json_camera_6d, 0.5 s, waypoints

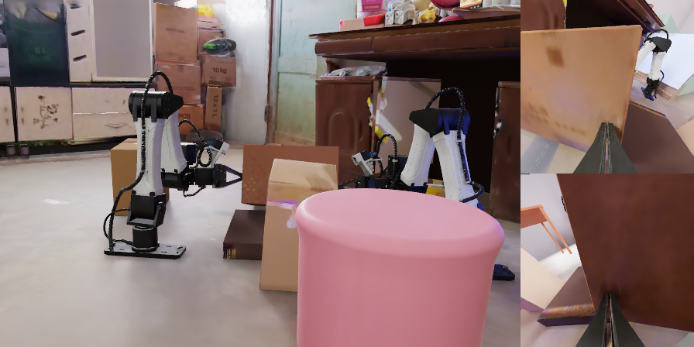R 248 43 1349, -100 0 -6, -5 16 99, 4. L -59 11 1374, 99 2 14, 14 -12 -98, 2. Camera 439, 2 -98 -20
{"right": {"position": [0.248, 0.043, 1.349], "rotation": [-0.008, -0.987, 0.160, -0.055, 0.161, 0.985], "gripper": 0.004}, "left": {"position": [-0.059, 0.011, 1.374], "rotation": [0.007, -0.993, 0.122, 0.139, -0.120, -0.983], "gripper": 0.002}}

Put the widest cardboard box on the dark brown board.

{"right": {"position": [0.236, 0.023, 1.327], "rotation": [0.000, -0.995, 0.097, -0.088, 0.097, 0.991], "gripper": 0.003}, "left": {"position": [-0.049, 0.002, 1.341], "rotation": [0.013, -0.998, 0.058, 0.076, -0.057, -0.995], "gripper": 0.005}}
